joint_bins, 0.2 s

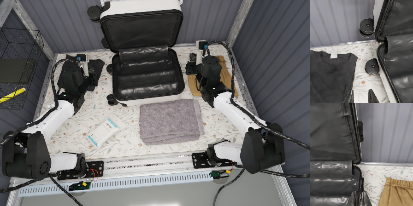R joints 13 68 44 13 5 4, 398 -228 272, 98 14 -17, 13 -99 -7, 9. L joints -11 74 44 10 -4 0, 409 238 209, 93 -10 -35, -12 -99 -3, 19. Camera -182 -21 878, 50 -3 -86, -8 -100 -1

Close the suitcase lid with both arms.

144 137 156 115 135 126 0 106 131 148 118 112 125 4
